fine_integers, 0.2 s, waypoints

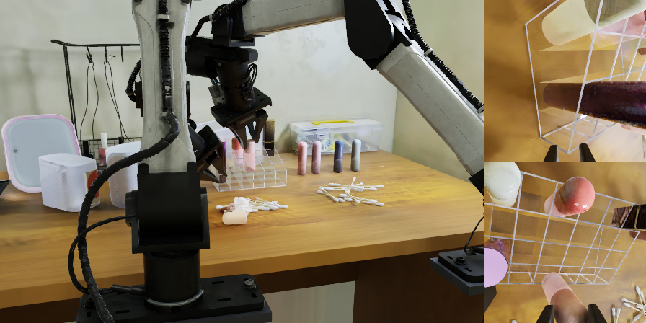R 409 43 103, 39 -27 -88, 20 -91 37, 24. L 398 106 38, 41 -61 -68, -7 -76 64, 15. Camera -484 261 292, 94 -22 -25, -22 -97 0
40865,4321,10251,27319,3801,5085,2398,39772,10649,3767,23795,1026,5372,1513

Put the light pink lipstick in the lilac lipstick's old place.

41015,4505,10164,27468,3728,5219,1831,39774,10658,3766,23794,1029,5366,1370
